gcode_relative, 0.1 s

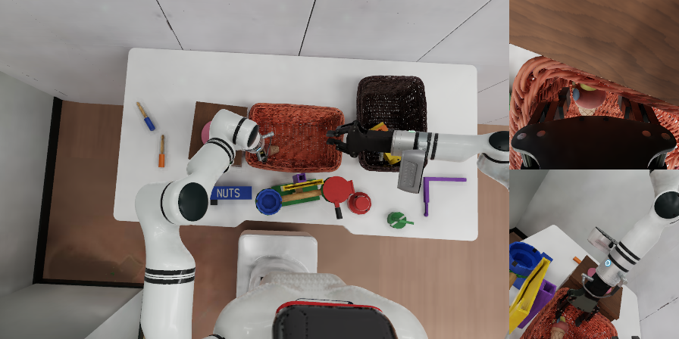R 419 -67 252, 13 87 -47, 75 22 63, 16. L 414 105 64, 4 -17 -98, 95 32 -1, 53. Camera 275 115 955, 8 1 -100, 5 -100 -1

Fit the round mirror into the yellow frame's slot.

T1 G91 G1 X0.0 Y0.0 Z0.0 A0.0 B0.0 C0.0 S15.7
T2 G91 G1 X2.5 Y1.6 Z15.1 A-0.2 B-0.2 C1.9 S53.2
